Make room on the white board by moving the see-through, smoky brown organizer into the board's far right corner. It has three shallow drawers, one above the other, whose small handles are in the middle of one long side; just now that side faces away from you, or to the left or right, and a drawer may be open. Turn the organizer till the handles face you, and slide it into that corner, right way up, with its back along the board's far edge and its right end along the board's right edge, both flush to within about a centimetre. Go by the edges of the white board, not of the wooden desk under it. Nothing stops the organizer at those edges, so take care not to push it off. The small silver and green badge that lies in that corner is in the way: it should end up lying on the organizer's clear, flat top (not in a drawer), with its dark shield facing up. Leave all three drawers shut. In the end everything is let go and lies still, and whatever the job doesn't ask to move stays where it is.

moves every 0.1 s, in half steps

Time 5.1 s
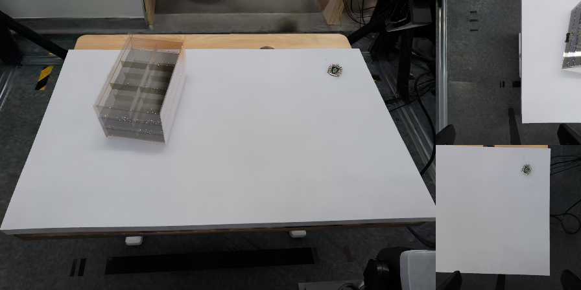C554 R568556340495587549600501508095 L394558329499589546600498505095

R505520522500502500470 L509508510498510500500
R508542542498504500470 L517516519496520500500
R511556558498506500484 L521522527492528500500
R514560571500508500500 L530526531492534498500
R516554577504510500500 L532524532494538496500
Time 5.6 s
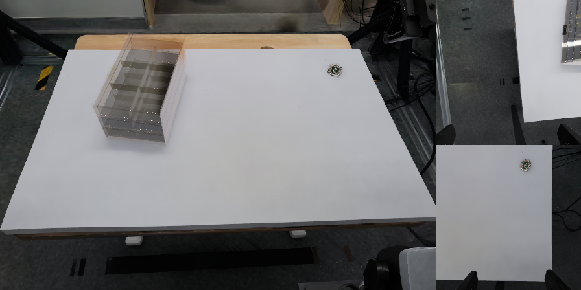C554 R570566347497589545600501506065 L396563333504591541600499493095

R514548575506508500500 L532518530498538496500
R514550577508508500500 L534516530500538496500
R512552577508508500500 L534514532500540496500
R512552575506508500500 L536514532500538496500
R512552577506508500500 L534514534502540496500
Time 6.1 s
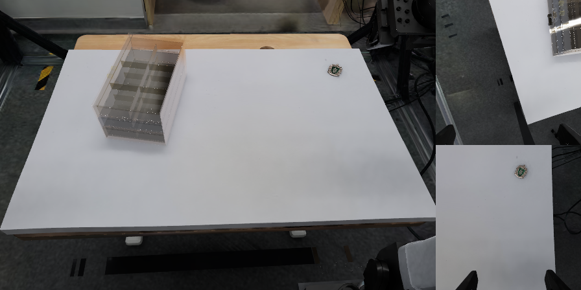C554 R573579359498590545600501502065 L401568338514592536596496472095

R512552577506508500500 L536514532502540494500
R510552576506508500500 L536510532504540494500
R510554576504510500500 L536512532504540492500
R510556576504510500500 L538512532504540492500
R510556574504510500500 L538512530504538492500
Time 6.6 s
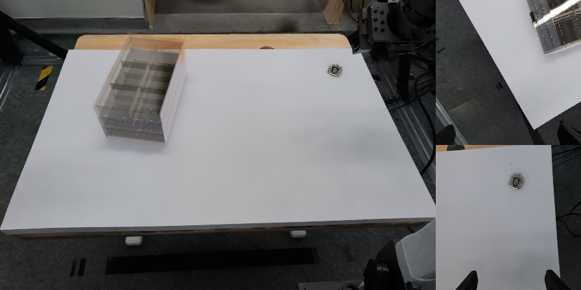C554 R575592372500590543600501497065 L405573344523592531588494452095

R512552575506508500500 L538514530504540492500
R512548577508508498500 L538514530505540490500
R512542579508508498500 L538514530505540490500
R512540583510508497500 L538514530505540488500
R510538586510510499500 L540512530505540488500
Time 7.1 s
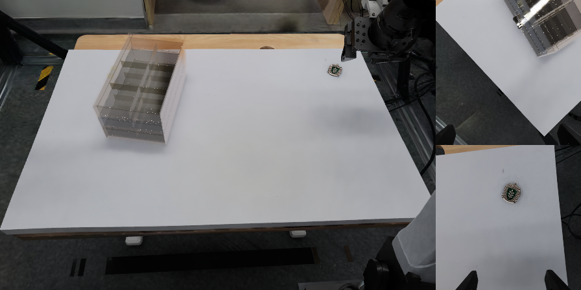C554 R578605383503591542600500493065 L410578350532591526575492435095

R510540582508510500500 L539512528507538488500
R510544582508510500500 L541514526507538486500
R510546580506508500500 L541514526507540486500
R510546578506508498500 L539512528507538486500
R507526558506506498500 L544516532509542484500
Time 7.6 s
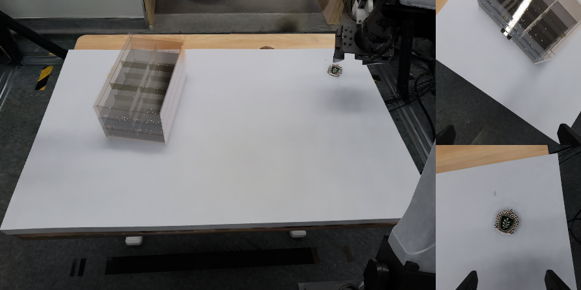C554 R580617396505591542599500488065 L414582357542588521559492420095

R502508534506504500500 L550522533509548482500
R499492520506502500500 L554524537511552479500
R499486518506502500500 L554526535513552477500
R499486516506502500500 L556526529513552475500
R499488516 L555524527513552473500
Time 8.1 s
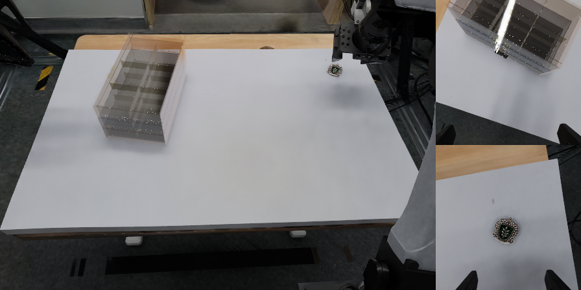C554 R581617398506590543599500487065 L421589366553583515533496406095

R499494512 L556522529515552473500
R498498506 L557524527515550471500
R498502502 L555522519513548471500
R500506500 L551516513511542473500
R500506500 L544510508509536476500
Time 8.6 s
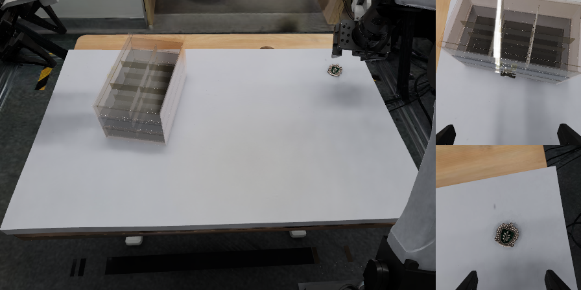C554 R581616400506589544599500487065 L428596375565576508506506400095

R500504500 L534502494503524480500
L532500490501520480500
L530500490497518482500
L530504494497516482500
L530508494495516482500
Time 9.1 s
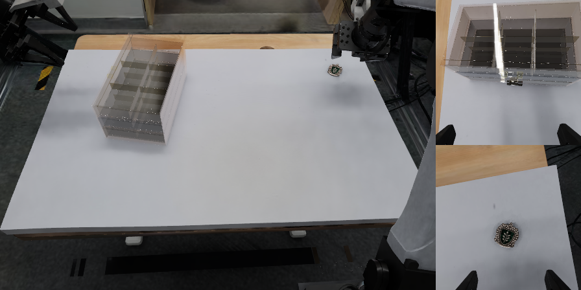C554 R581617400506590544599500487065 L430597378569572507496513401095

L527508489493514482500
L528504493495514482500
L525504489493512484500
L523500485491510484500
L521498481489506487500
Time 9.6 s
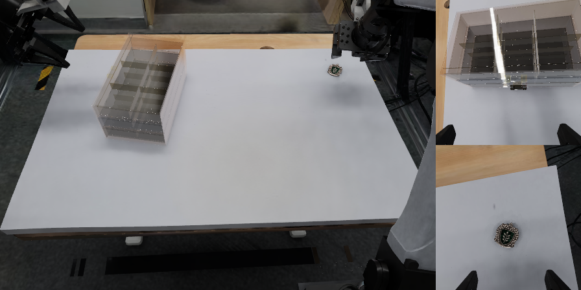C554 R581617400506590544599500487065 L432599380572569504489516402095

L517496479489504489500
L517496479487502489500
L517496479487502489500
L517496479487502489500
L513498481489502491500
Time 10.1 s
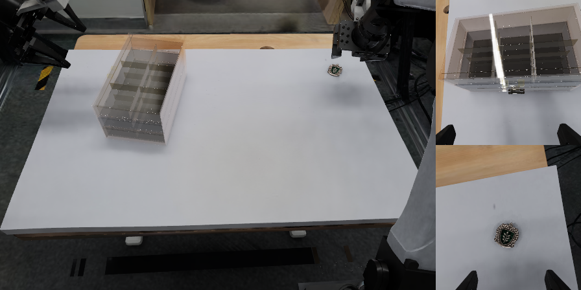C554 R581617400506590544599500487065 L434598379574567502489515402095

L509502487492502494500
L506504492494500496500
L502506496
L500504498
hold
